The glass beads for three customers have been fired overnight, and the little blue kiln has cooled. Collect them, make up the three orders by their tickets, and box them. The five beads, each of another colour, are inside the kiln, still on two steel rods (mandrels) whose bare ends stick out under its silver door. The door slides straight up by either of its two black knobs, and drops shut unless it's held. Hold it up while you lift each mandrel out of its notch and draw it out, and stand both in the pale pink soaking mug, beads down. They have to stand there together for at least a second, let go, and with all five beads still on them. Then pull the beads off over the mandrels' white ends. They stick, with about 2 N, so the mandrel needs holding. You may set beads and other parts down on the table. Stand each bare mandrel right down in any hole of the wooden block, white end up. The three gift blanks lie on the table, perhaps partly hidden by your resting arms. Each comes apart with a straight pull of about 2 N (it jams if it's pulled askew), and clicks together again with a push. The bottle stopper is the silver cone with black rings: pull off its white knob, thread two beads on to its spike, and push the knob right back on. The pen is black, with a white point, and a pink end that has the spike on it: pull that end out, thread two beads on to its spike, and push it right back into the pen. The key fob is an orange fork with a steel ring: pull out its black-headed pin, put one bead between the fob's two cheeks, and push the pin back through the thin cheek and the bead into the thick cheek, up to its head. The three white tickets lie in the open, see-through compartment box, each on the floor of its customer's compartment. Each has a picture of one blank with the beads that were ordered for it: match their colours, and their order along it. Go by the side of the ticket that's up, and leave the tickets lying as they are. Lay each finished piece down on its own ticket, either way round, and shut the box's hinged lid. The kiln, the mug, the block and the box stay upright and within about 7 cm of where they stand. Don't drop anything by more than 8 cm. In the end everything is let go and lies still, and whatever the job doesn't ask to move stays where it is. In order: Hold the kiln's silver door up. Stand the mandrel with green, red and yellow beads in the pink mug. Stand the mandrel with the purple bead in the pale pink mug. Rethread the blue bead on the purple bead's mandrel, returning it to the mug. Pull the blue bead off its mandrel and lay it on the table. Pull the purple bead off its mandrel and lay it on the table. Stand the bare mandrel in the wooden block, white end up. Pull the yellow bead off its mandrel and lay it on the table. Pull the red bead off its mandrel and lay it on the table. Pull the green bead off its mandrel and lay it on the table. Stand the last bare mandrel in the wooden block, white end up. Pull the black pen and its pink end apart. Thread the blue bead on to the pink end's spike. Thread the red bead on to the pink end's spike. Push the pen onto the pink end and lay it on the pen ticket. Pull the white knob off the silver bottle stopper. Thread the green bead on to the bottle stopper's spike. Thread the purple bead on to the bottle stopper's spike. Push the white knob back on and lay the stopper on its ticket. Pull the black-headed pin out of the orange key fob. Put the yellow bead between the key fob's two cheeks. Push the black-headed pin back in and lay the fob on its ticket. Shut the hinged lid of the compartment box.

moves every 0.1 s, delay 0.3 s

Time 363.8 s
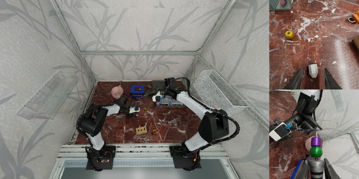C550 R527636347403526502479417552024 L511694331577563498497500400037

L500498501
hold
L501498501
L501499501501497499500
L502500501501493499500
L502503501501488499500
L503506504501483500500
L502508509502485501500
L501508513503489501500
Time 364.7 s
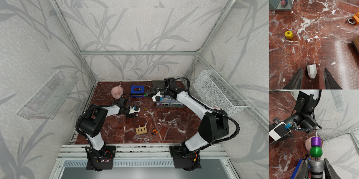C550 R527636347403526502479417552024 L511694329579562501502498400037

L499511513503492502500
L498514511502494502500
L497515508501496503500
L497515505500497503500
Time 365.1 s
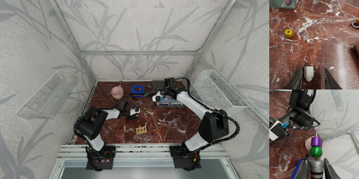C550 R527636347403526502479417552024 L512695330579561508510499401037

L496513504501497503500
L497512504501497503500
L496513504500497503493
L497512504500498503493
